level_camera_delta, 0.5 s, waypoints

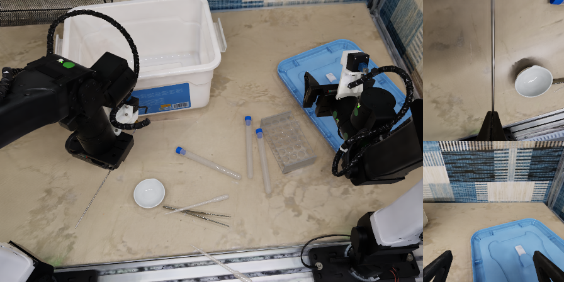R 256 588 514, -13 12 98, 99 3 13, 94. L -197 614 311, -1 100 -1, 93 0 -37, 2. Camera 714, 0 86 51, 100 0 0

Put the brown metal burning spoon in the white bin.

R500500500 L513327572538511495498
